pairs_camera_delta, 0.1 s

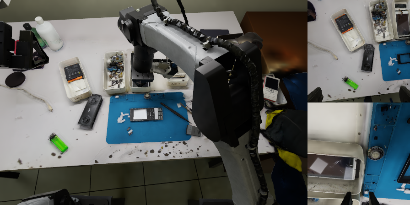R -49 -72 584, -16 45 88, 10 89 -44, 22. L -266 -89 334, 3 0 100, 100 4 -3, 93. Camera 549, -1 -48 -88

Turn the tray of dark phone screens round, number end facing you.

R: position x=+1 y=+1 z=-1 rotation rx=-0.2 ry=+0.2 rz=+0.0 grip=-1 | L: position x=+0 y=+0 z=+0
